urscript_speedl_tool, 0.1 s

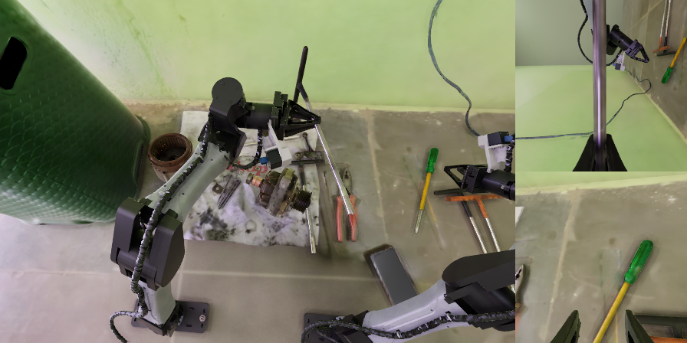R 532 617 239, -23 76 61, 97 21 10, 42. L 117 442 281, 99 -5 -14, 5 100 1, 10. Camera 756, -1 93 36, 100 1 0

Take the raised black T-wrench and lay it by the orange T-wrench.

speedl(in_tool([0.065, -0.242, 0.032, 0.51, 0.10, 0.32]), a=5) # right
rq_move(139) # right
speedl(in_tool([0.002, -0.004, 0.001, 0.01, 0.02, 0.02]), a=5) # left
rq_move(255) # left
